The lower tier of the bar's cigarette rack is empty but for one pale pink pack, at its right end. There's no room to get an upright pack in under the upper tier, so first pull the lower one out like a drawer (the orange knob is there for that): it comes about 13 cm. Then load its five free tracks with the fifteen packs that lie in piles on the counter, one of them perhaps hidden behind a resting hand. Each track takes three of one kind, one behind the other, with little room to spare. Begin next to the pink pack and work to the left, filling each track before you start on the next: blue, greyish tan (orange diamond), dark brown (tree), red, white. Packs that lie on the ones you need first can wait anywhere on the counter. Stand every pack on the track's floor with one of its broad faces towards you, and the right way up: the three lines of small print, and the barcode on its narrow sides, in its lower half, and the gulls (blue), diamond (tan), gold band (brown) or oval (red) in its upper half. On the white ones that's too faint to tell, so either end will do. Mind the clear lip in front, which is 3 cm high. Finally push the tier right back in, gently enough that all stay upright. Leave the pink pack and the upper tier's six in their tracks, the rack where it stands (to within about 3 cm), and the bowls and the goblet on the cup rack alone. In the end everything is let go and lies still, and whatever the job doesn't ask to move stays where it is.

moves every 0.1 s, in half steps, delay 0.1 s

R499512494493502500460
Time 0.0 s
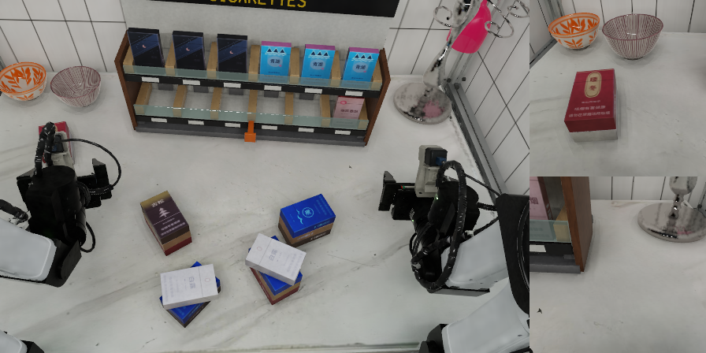C553 R578661376503529596600494499092 L412661374467531589595512531092

R498526489484506501460
R476522486478506500478
R457510485477508499500
R415474500483502500500
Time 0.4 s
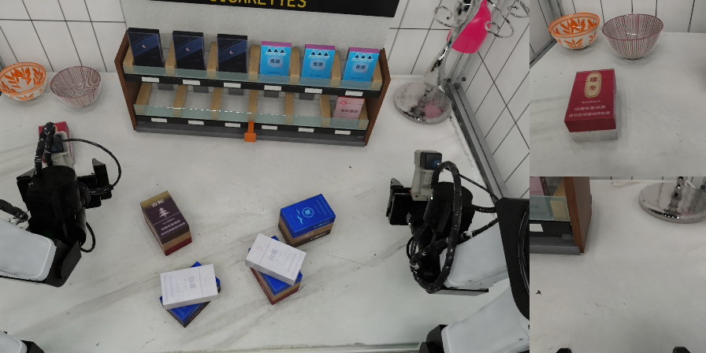C553 R576664374504537593600493499053 L412661374467531589595512531092

R392452515487502501500
R372454531485504504500
R370470537481510504500
R373494539473520501500
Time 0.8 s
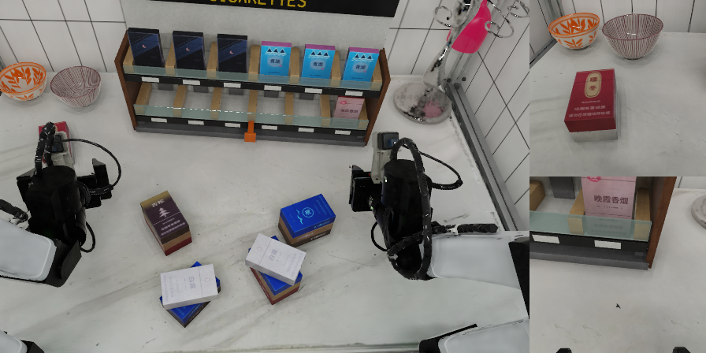C553 R554656378496540591600494507053 L412661374467531589595512531092

R376514539468526500500
R372518538471528500500
R367516537476528500500
R368524550482524502500
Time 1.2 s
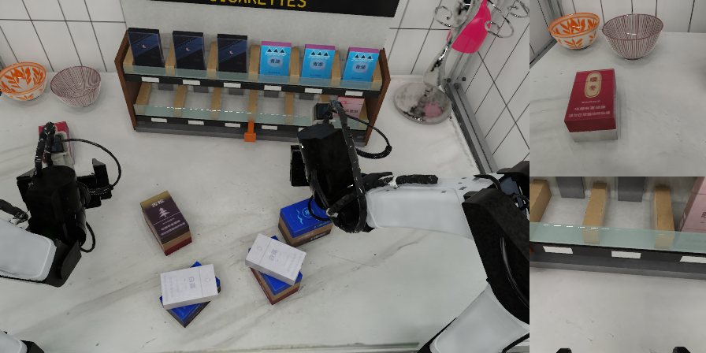C553 R527655387498552586600497504053 L412661374467531589595512531092

R370532561485518504500
R405552575489514502500
R430564583490510500500
R466564574494508498500
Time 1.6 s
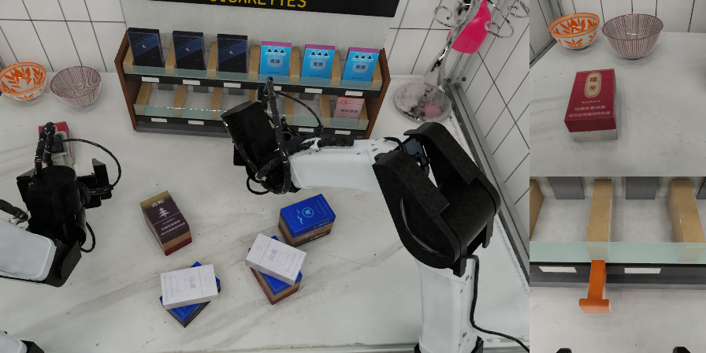C553 R504661399500558582600500500053 L412661374467531589595512531092

R483558566496506499500
R500540546
R503524534500504500500
R498508518
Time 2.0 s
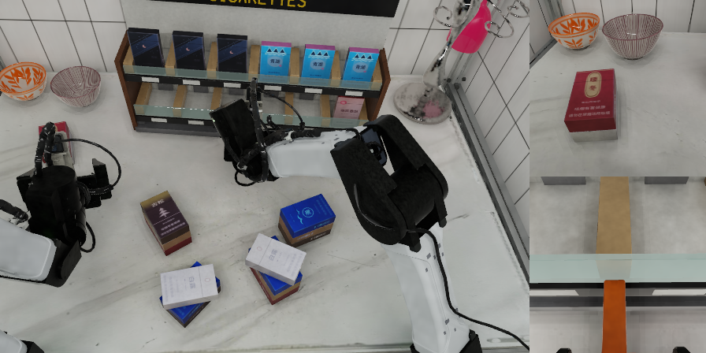C553 R502671407504560580600498496053 L412661374467531589595512531092

R493498514
R489494512
R490494510
R490496510
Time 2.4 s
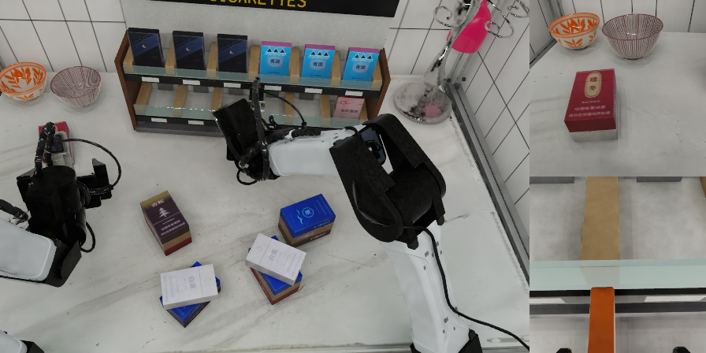C553 R503672408505561579600498495053 L412661374467531589595512531092

R492496509
R493496507
R495496504
R496498502
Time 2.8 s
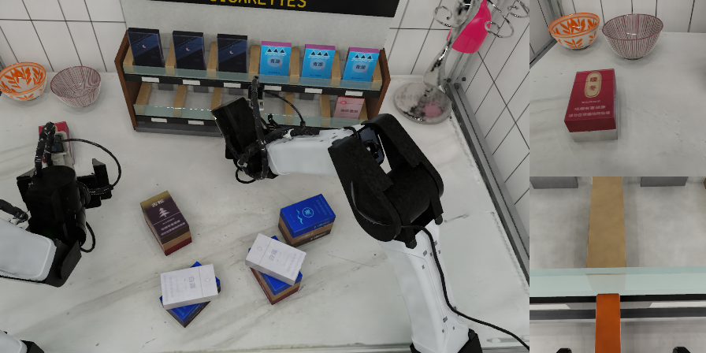C553 R502672409505560580600498495053 L412661374467531589595512531092

hold
hold
hold
hold
R500498500500500500462
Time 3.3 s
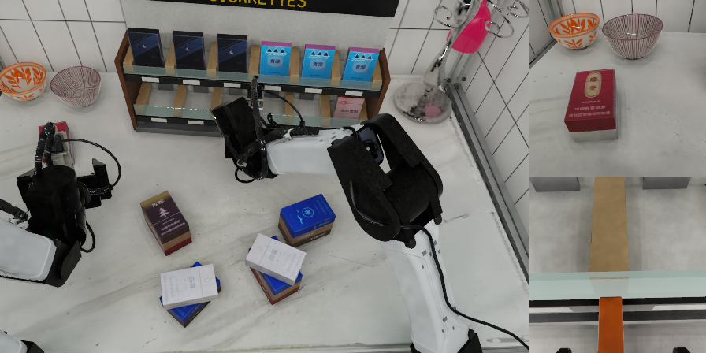C553 R502671410504560580600499495053 L412661374467531589595512531092

R500498500500500500462
R500500500500500500479
R509500501499504497492
R509500501499502497492
